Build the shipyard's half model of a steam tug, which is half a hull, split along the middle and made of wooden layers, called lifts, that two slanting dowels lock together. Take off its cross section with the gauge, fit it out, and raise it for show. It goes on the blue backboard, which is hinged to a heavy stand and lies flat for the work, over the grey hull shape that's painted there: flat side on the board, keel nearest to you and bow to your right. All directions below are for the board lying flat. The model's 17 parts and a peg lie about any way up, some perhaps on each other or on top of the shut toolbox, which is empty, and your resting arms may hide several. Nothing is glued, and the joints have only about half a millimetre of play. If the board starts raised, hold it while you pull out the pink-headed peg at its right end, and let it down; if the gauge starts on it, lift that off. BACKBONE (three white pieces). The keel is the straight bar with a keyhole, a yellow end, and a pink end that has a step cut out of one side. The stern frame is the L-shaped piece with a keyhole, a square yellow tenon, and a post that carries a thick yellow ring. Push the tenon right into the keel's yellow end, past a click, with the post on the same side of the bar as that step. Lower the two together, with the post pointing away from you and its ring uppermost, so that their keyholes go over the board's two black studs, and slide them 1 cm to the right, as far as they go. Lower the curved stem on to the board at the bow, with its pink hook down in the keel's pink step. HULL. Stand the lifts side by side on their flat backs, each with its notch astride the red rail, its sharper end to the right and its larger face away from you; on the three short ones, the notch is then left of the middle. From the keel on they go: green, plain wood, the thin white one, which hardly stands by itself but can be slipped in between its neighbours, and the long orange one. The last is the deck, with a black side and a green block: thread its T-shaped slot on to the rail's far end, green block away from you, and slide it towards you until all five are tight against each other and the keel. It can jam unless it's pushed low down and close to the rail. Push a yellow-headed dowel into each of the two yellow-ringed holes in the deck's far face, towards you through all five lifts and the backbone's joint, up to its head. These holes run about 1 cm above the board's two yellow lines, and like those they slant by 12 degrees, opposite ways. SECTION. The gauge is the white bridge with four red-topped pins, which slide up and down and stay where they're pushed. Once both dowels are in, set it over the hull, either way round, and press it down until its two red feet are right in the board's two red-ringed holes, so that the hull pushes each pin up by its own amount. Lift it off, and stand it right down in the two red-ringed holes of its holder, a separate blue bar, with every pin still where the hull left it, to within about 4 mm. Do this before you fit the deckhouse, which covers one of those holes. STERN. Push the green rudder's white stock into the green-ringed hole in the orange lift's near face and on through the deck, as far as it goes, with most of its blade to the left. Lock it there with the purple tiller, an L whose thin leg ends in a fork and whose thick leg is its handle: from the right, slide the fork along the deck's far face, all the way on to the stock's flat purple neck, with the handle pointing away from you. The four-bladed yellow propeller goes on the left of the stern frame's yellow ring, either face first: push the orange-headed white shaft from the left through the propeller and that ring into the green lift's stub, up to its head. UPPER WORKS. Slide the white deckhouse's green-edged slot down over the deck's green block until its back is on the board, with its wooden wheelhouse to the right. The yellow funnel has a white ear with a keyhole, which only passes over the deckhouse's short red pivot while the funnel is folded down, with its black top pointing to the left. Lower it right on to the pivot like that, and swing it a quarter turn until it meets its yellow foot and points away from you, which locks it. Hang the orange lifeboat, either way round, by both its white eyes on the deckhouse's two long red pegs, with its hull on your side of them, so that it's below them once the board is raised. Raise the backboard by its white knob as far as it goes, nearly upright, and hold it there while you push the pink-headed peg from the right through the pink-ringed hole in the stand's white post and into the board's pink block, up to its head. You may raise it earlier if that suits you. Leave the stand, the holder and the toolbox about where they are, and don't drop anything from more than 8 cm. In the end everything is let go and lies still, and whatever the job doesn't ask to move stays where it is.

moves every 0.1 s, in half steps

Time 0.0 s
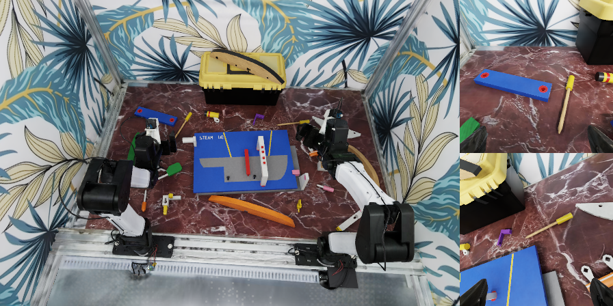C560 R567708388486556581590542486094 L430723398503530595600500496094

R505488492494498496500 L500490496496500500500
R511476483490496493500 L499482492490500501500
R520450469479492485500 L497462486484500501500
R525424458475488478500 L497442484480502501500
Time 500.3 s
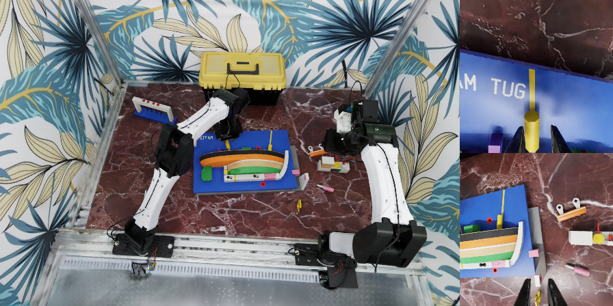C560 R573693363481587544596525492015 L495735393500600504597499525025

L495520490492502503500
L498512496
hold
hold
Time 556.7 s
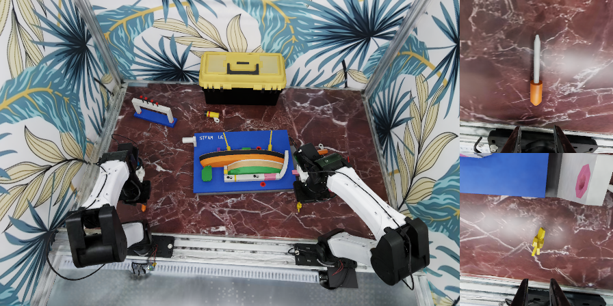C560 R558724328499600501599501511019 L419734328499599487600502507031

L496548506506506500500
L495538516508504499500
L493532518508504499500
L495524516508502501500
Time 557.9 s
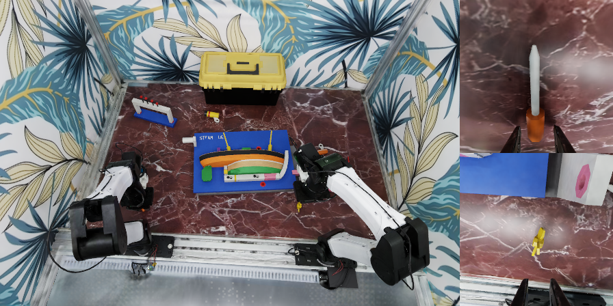C560 R558724328499600501599501511019 L419745328499599489600501505031

L497504508
L496504506
L498502504
hold
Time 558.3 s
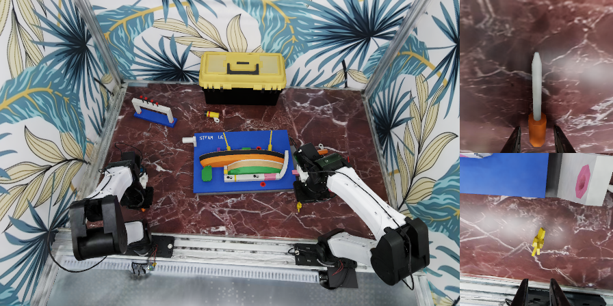C560 R558724328499600501599501511019 L419745329499600491600501505031

hold
hold
L500500498500500500469
L500500498500500500469
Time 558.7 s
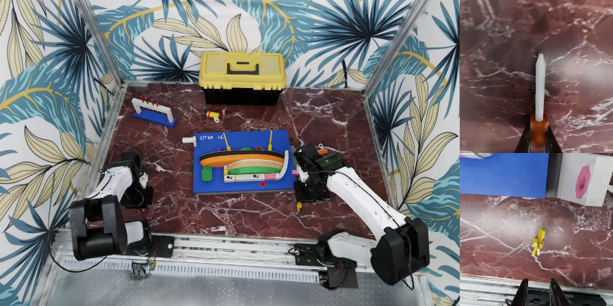C560 R558724328499600502599501511019 L419745329499600491600501505013

L500500498500500500487
L500500498500500500487
L500500498500500500487
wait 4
R500522502
R500540502498500500500
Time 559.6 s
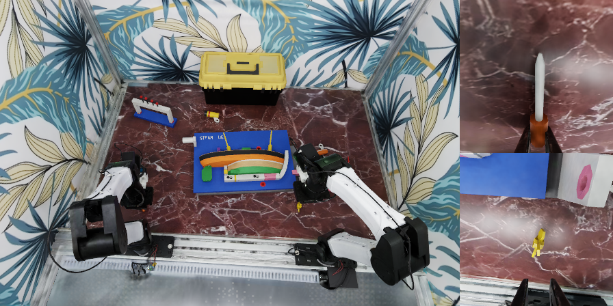C560 R558726327499600501599501511019 L419745329499600491600501504013

R500550502
R496546506
R495538510
R495530512500500502500
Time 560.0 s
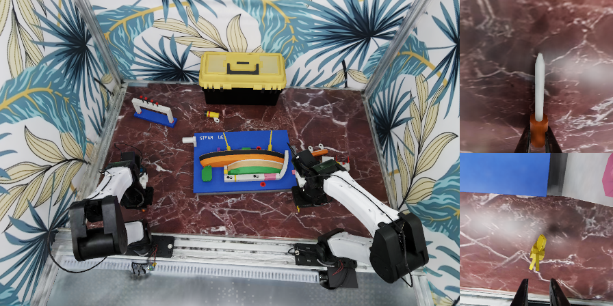C560 R559733327500600500599500511019 L419745329499600491600501505013

R497522510
R497520508
R498520504
R498522504
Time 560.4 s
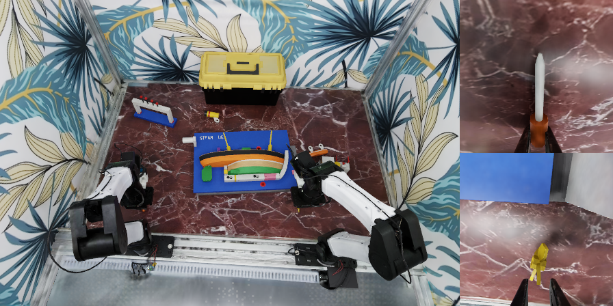C560 R558736328499600501599501510019 L419745329499600491600501505013

R498522504
R498518504
R498512504
R498508502
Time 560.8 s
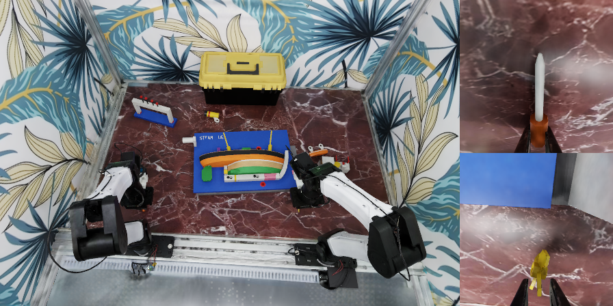C560 R558738328499600501599501510019 L419745329499600491600501505013

R500506500
R500506498
R500504498
hold
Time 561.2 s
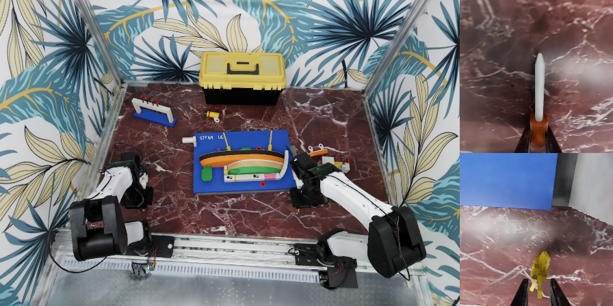C560 R558738328499600501599501510019 L419745329499600491600501505013

hold
hold
R500500500500498500481
R500500502500498500481
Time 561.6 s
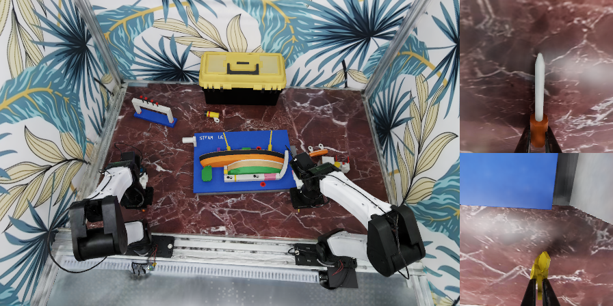C560 R558738328499600500599501510005 L419745328499600491600501505013

R500500500500498500494
hold
hold
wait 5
R500474502 L502474502
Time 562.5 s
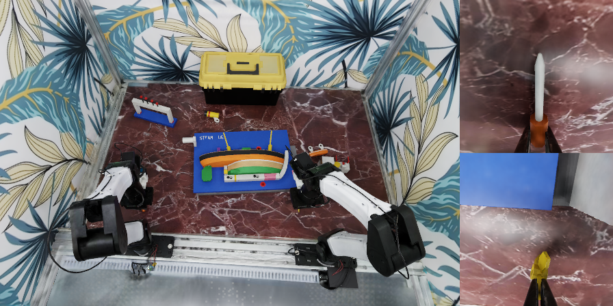C560 R558738328499600500599501511003 L419745328500600491600501505013

R500446502 L506446502
R498406528506506506498 L554432523499508484490
R496376554513510511498 L599428546502514468490
R502358568515514515498 L642438553497518452490
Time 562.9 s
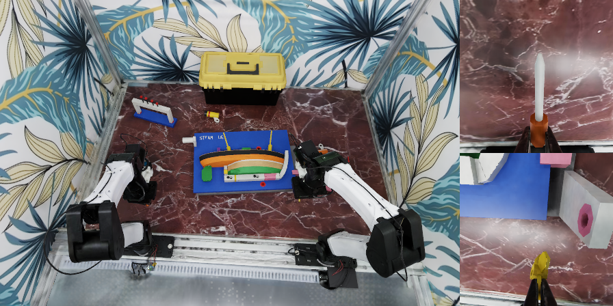C560 R557724335495600506600505507003 L426736332506599490600494497013

R508354566515512517498 L662448552494516444490
R517358553513512515498 L668448555494514440490
R521362547513510515498 L674446559496514438490
R540392564525514518498 L677444565496514436490
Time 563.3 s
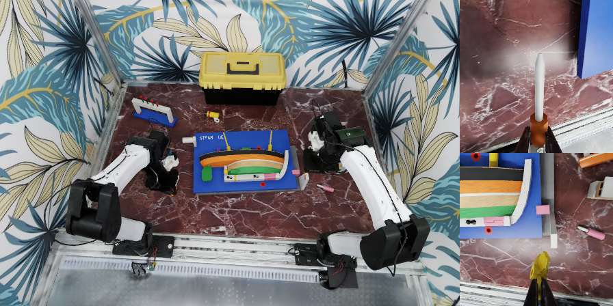C560 R560701348487597520599514499003 L450730338529594483594468486013

R558422586538518524498 L679442569498516434490
R553462613550506523498 L681440572500516434490
R531474642566488524498 L683438572500518432490
R482482655575460519498 L685436570500518432490
